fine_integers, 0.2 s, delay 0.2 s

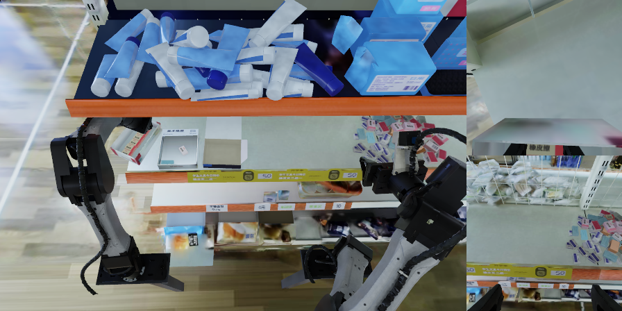R 191 -350 256, 86 0 -51, 2 -100 4, 82. L 477 317 25, 42 -14 -90, -40 -92 -4, 34. Camera -111 25 824, 49 -3 -87, -3 -100 1
19136,-34971,25590,27081,530,15418,8152,47705,31708,2484,29427,-6216,6993,3420

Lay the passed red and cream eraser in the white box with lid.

22050,-31788,21158,28588,2093,15972,5762,46957,31307,7350,28869,-6523,9736,1166
